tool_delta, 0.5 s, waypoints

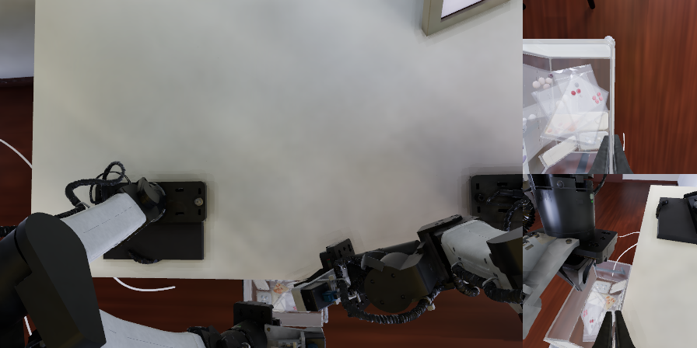R -42 676 -140, -87 41 -29, -31 2 95, 3. L -93 737 -216, 29 96 1, 1 1 -100, 3. Camera 709, -16 99 5, 99 16 0

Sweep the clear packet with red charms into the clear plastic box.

R548557388472470525520 L532524407500501500497
